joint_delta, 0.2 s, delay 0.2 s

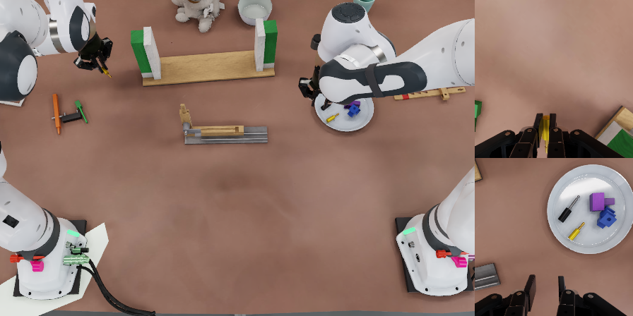R joints 54 -5 -15 -143 0 138 52, 355 -228 161, 0 0 -100, -22 -97 0, 30. L joints -36 18 25 -129 -18 146 -39, 543 432 83, 3 -4 -100, 68 -73 5, 11. Camera -298 -1 1232, 41 1 -91, -1 -100 -1

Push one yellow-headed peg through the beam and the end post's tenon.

R517543510531516509411497 L487421499468512477513489
